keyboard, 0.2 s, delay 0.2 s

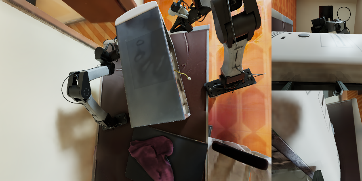R -104 701 399, -91 29 -29, -20 31 93, 0. L -322 694 347, 97 1 24, 0 -100 4, 55. Camera 842, -40 91 13, 91 40 0

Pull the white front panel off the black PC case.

R> a3 r1 s2 j1 L> d5 s2 e1
